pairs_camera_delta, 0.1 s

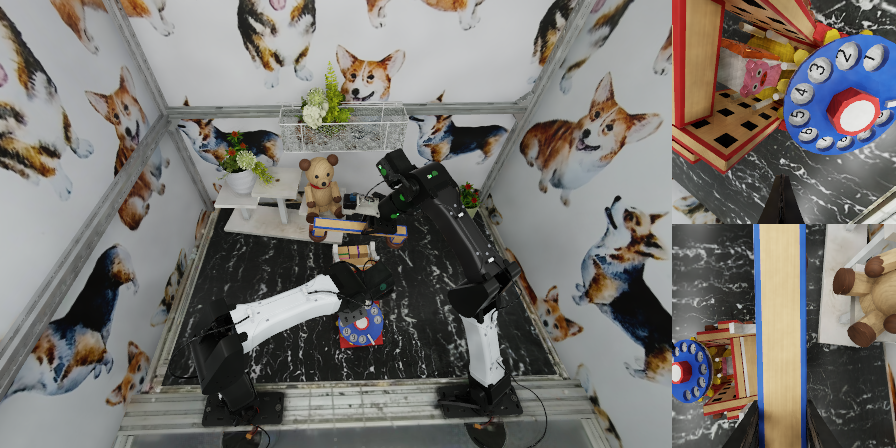R 78 7 771, -51 43 75, 3 -86 51, 31. L 24 213 774, -4 31 95, 39 88 -27, 0. Camera 884, 0 -65 -76

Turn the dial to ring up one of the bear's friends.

R: position x=-13 y=+51 z=+49 rotation rx=-8.4 ry=+2.8 rz=-9.8 grip=-31 | L: position x=+0 y=+0 z=+0 grip=+1
